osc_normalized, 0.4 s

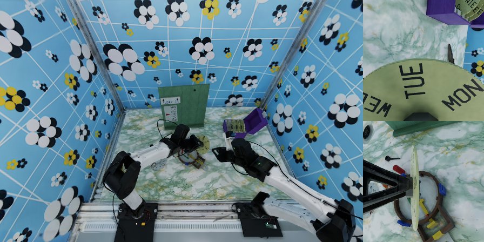R 247 -106 191, 62 52 -59, 24 -84 -48, 29. L 307 -29 152, 30 -76 -58, 8 -59 81, 25. Camera -129 66 893, 64 1 -77, 0 -100 -2

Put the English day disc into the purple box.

[-0.002, -0.001, -0.005, 0.007, 0.007, -0.001, 0.38, 0.002, 0.001, -0.005, -0.001, 0.000, 0.004, 1.00]
